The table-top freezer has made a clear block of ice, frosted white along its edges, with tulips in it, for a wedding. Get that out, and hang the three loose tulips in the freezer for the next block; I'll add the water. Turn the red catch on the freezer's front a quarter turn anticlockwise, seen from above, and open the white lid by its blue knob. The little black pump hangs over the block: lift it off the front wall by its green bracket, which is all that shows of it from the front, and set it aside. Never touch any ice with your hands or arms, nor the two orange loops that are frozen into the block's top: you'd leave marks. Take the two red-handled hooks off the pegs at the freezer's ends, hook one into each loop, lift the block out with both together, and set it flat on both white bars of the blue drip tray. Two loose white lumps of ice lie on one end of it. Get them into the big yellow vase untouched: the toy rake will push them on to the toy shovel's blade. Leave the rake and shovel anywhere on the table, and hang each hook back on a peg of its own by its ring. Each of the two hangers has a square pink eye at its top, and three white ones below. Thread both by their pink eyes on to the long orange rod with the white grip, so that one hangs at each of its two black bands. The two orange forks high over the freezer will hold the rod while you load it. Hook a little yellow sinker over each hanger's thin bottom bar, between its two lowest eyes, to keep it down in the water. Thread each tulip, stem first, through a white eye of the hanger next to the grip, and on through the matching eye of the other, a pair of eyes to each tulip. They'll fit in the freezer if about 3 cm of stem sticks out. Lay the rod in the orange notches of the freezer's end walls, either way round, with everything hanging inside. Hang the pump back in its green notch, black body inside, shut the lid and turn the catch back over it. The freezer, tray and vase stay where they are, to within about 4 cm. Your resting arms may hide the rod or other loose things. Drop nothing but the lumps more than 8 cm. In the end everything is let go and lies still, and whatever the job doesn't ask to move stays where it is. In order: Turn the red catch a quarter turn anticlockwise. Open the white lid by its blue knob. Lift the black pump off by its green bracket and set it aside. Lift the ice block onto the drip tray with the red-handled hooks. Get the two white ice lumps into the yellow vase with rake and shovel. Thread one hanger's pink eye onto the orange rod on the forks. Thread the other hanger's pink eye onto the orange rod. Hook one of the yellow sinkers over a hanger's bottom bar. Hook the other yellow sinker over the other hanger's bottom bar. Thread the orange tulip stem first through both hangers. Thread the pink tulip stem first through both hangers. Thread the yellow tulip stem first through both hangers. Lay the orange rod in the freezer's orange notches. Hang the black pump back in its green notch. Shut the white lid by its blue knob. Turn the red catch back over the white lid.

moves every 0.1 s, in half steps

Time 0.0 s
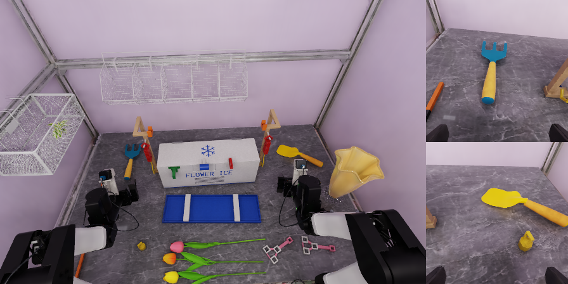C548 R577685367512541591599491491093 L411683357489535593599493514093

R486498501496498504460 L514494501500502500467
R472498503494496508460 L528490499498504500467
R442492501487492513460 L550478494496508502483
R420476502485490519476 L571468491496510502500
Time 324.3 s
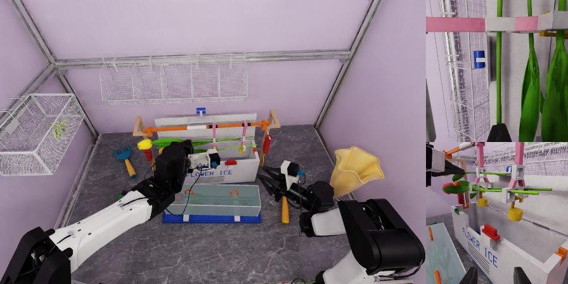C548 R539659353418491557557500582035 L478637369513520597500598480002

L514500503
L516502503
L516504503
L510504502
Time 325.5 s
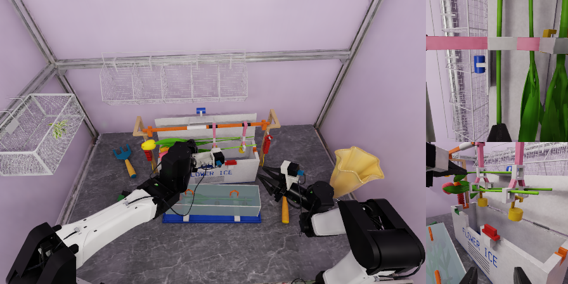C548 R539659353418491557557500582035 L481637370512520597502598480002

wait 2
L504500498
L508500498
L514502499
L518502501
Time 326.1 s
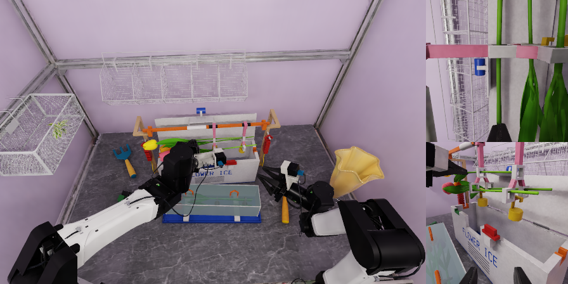C548 R539659353418491557557500582035 L483637369512520597502598480002

L512502501
L512500501
L510498502
L512498503
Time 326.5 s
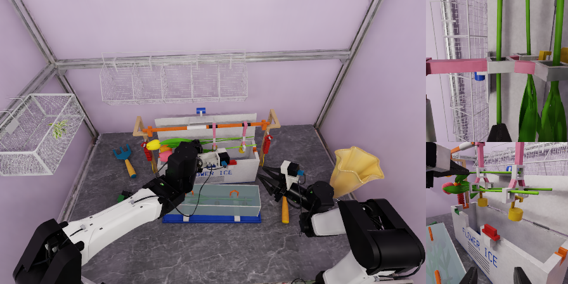C548 R539659353418491557557500582035 L485637370513520597502598480002

L512500503
L510502500
L506502500
hold
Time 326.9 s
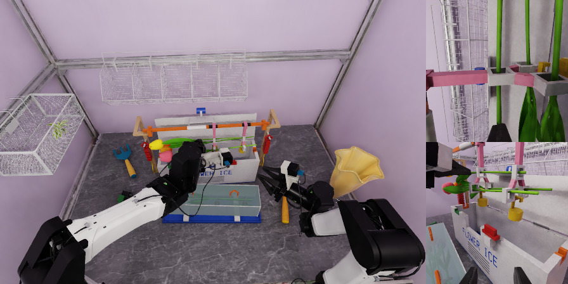C548 R539659353418491557557500582035 L487637370513520597502598480002

hold
hold
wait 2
L502500500
L506500500
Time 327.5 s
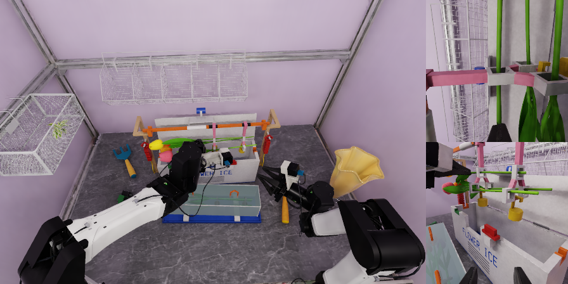C548 R539659353418491557557500582035 L487637370512520597502598480002

L516500503
L524502501
L522502501
L518502501
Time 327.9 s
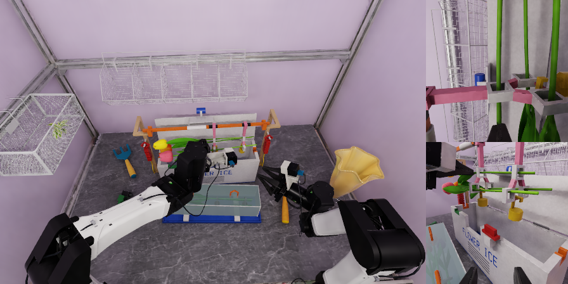C548 R539659353418491557557500582035 L491637370513520597502598480002

L514500501
L514500501
L516500501
L514502501
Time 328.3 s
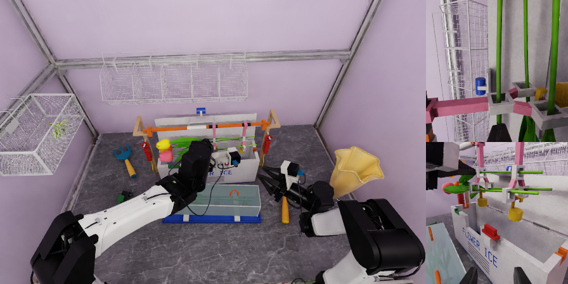C548 R539659353418491557557500582035 L493637370512519597502598480002

L514502501
L508502500
L504502500
hold
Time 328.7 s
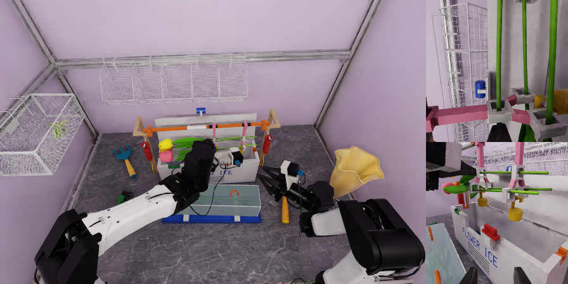C548 R539659353418491557557500582035 L495637370512520597502598480002

hold
hold
R492492498504502496494 L500500500498500500535
R484486493506504492494 L500500500498500500535
R471474483515510483500 L500500498498500500523
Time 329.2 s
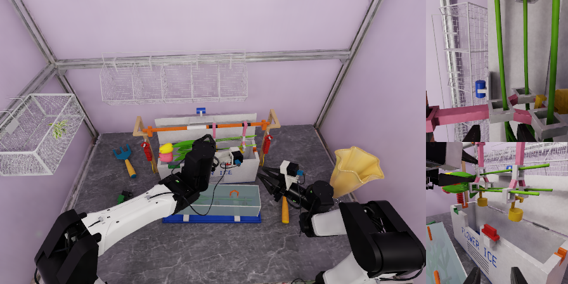C548 R538658353419492558558497581030 L495637370512520597502598480036

R455464472521514475500
R454470468524518467500 L497498476
R459486472520522461500 L494492454
R468502492514524457500 L477488433498498494500
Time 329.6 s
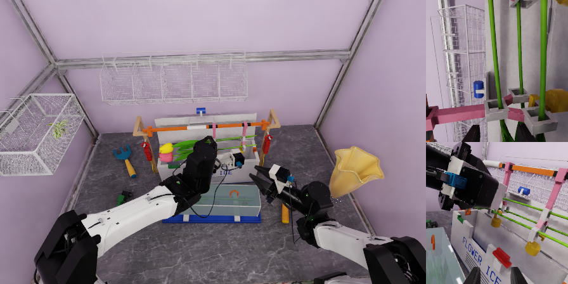C548 R529648346420492559559476577030 L496637368512521597502598478036

R472508507510526456500 L454484418495496490500
R481510517508522462500 L445480431497494488500
R481496525510520466500 L435486441493492482500
R481484527512518469500 L429504442489490477500
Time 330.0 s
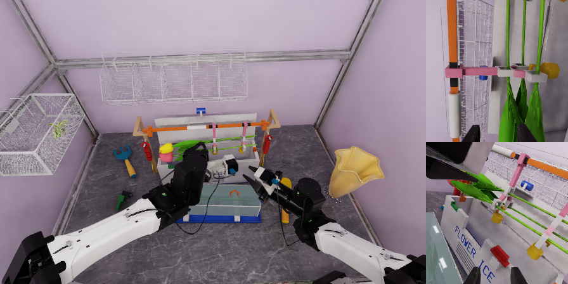C548 R524648347424503565559461570030 L489633357512521597510597477036

R475470527516516469500 L421520438485490477500
R481470519515512477500 L436518453487492481500
R481472517513512477500 L436520455487492479500
R479470517513512475500 L430530456485490477500
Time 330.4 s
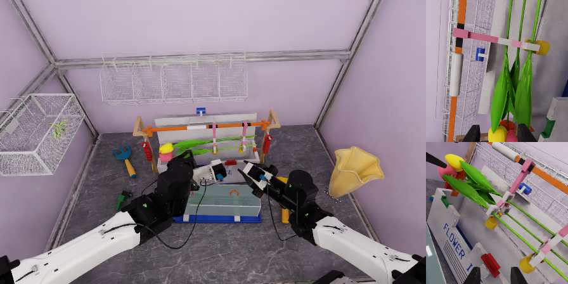C548 R521645350428508569557449565030 L480634350511525596521594473036

R469458518517510473500 L416544448481488475500
R479466515515508479500 L438534461485492481500
R479474517511510477500 L440538467485492479500
R475478517509510470500 L437550471483492477500
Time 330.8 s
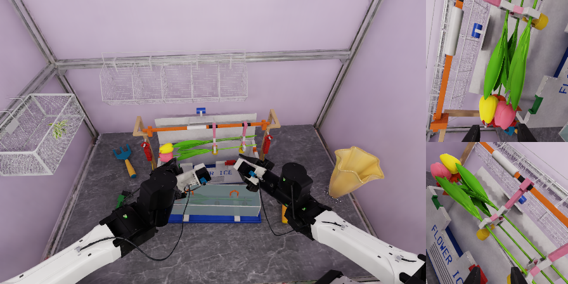C548 R517639352431510572553438559030 L470637344508529595534589470036

R465468516514510469500 L426564466479492475500
R463460518516510467500 L423566468479492471500
R463466518514510465500 L429564472480494467500
R467470520512510465500 L439568477480494469500
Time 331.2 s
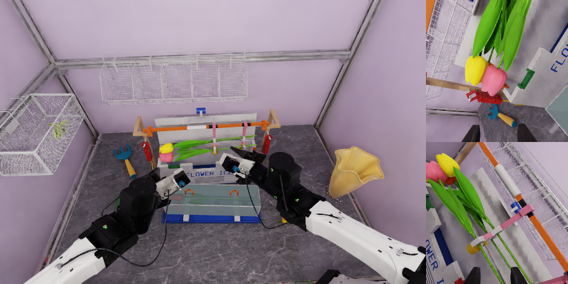C548 R510633354435514575544427552030 L457644341505536593548581466036

R465470520512510463500 L443574479478496469500
R461470520512508461500 L447576483478498467500
R461474516512508465500 L453570484482500469500
R459476516512506463500 L457572486482500469500
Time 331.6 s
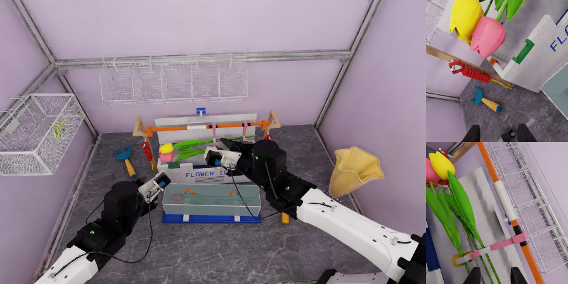C548 R503627357440520577532417546030 L446654340504544590561570463036

R457480516510506460500 L459574488480502469500
R459478516510506462500 L462566492481500471500
R459480514510506464500 L462564494483500471500
R459484510510506462500 L466568494483502471500
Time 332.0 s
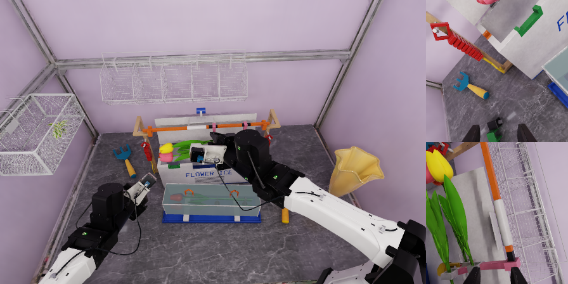C548 R497623359444524579520411541030 L437662340505551586571559461036

R459484510510504462500 L462572496481502473500
R459488510510504466500 L458570496483502471500
R465492510510504468500 L460564496486502469500
R465496512507504470500 L456562496488502469500
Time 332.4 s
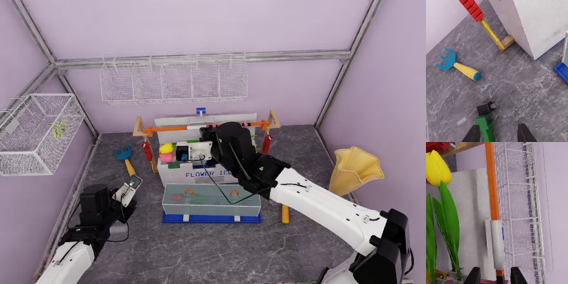C548 R489621361450530581504407536030 L425674340507561579582542461036

R476498509505502478500 L478544495493506478500
R481500511503502486500 L478542491497506476500
R487504513502500492500 L473542487497504472500
R483502517 L457550482496500470500
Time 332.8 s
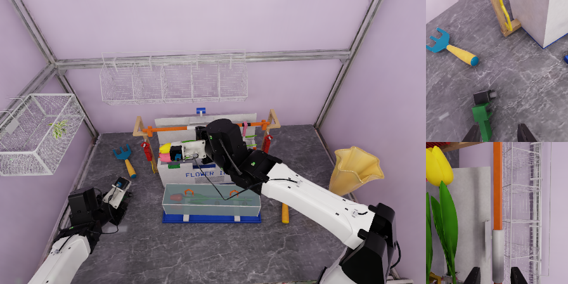C548 R487622363452532582497406535030 L417682339511564576588529463036

R485500515 L453552476498498466500
R489494511 L463546472502500466500
R494488506 L471536473506502468500
R494484504 L483526475509504470500
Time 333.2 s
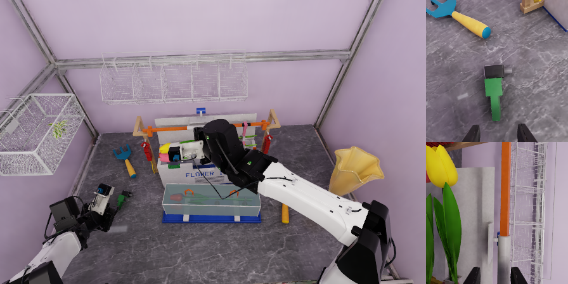C548 R485623364453534581495407536030 L406690336514565575595513471036

R494484504 L491520480511506475500
R494486504 L497516482513506477500
R496492504 L501514484511506481500
L507510484511506485500
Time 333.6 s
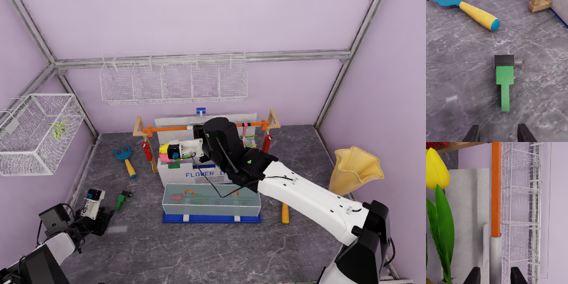C548 R485621364452532582496406534030 L402693334518562577597503474036

L514508493508508490500
L520510499508508492500
L522512503506508494500
L524514505506508494500
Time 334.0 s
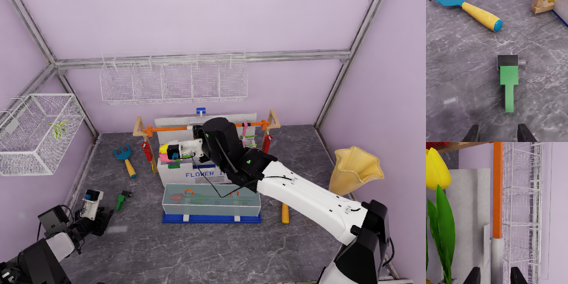C548 R485622365452532582496406534030 L401694335519560578597502475036

L524514505504506494500
L522510501504506494500
L520508497504506494500
L516506493504506496500
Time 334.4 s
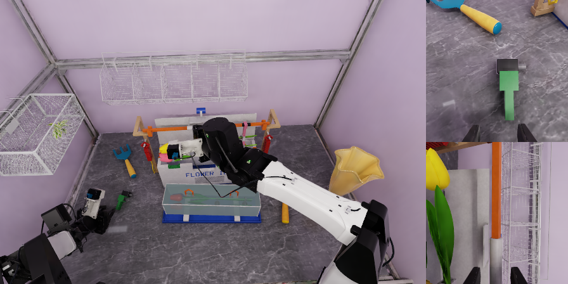C548 R485621365452532582496406534030 L402694337520559579597502474036

L518506491502506496500
L521506489502506496500
L521508489502506496500
L518504491502506496500
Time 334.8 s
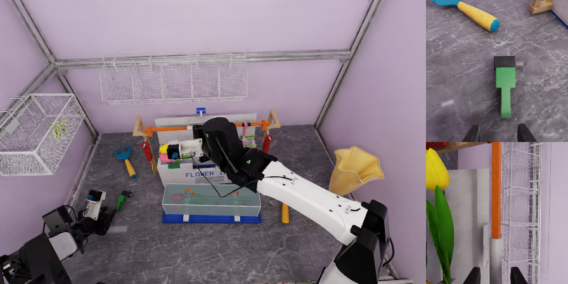C548 R485621365452532582496406534030 L403696335521559578596501474036

L512498497502504498500
L506494500
L504496500
hold
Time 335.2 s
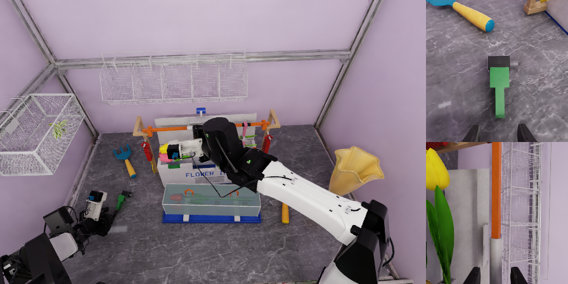C548 R485621365452532582496406534030 L404696335523558578596500472036

hold
hold
hold
hold
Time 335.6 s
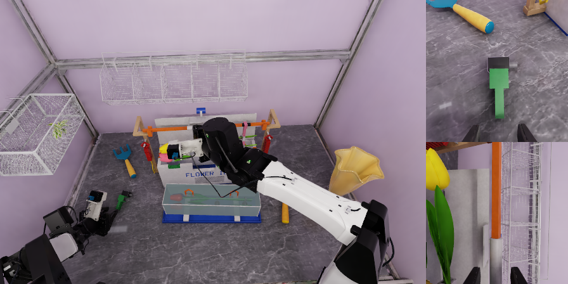C548 R485621365452532582496406534030 L404695335523558579596500472036

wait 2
R494502506 L500504504
R489504511 L502508508
R483508519 L505516518
R479516523 L507528524498496498500
R485516519 L503528518498494498500
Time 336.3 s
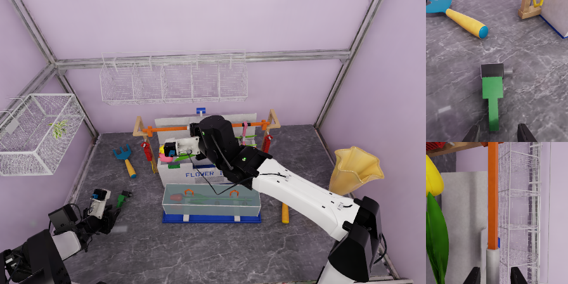C548 R482622367452531582497406534030 L407697338525557579595500469036

R489514519 L495526520498492500500
R491508518 L489520521500490502500
R491504518 L491518522498492502500
R491506514 L489518519498492502500
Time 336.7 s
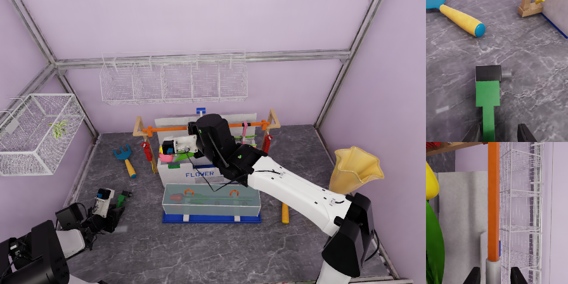C548 R481623369453531582497406534030 L408699340525556579595500470036

R494508510 L489516519498492502500
R496508510 L487516521498492502500
R496506508 L487514517498492502500
R498506506 L485512519498492504500
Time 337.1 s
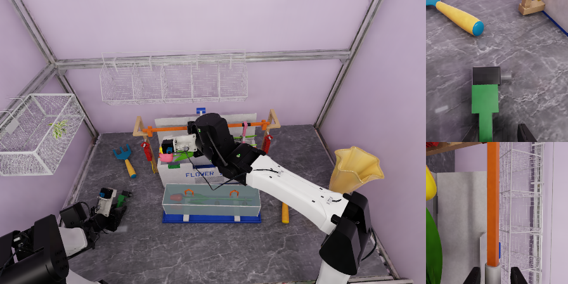C548 R480623370452531582497406534030 L409701342525556579595499470036

R498508504 L485510521500492504500
R498508504 L485510517498492504500
R498508504 L483506515498492502500
R498508504 L481502513500494502500
